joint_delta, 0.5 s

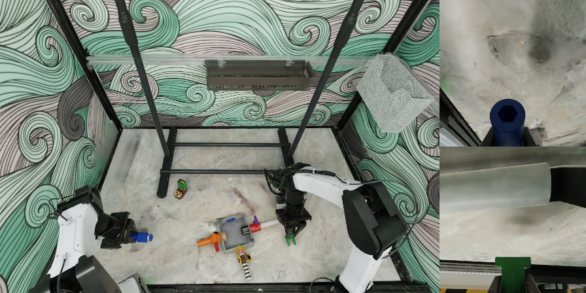R joints 26 109 68 -78 -8 14, 189 -186 60, -48 -6 -88, 15 -99 -1, 17. L joints 32 74 50 -73 17 -56, 168 346 108, 4 -32 -95, 100 -3 6, 20. Camera -52 74 844, 63 -1 -78, -1 -100 1

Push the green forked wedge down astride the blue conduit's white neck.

R520451531450500521483 L360631686410486525480
